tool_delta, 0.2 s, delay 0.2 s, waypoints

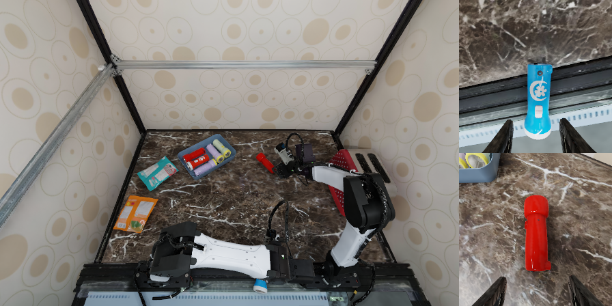R 240 802 570, -40 72 56, 81 0 58, 64. L 121 784 135, 3 98 19, 98 1 -20, 45. Camera 879, 0 78 63, 100 -1 0

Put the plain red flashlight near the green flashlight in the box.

R500500499500500500501 L488504509501500499499
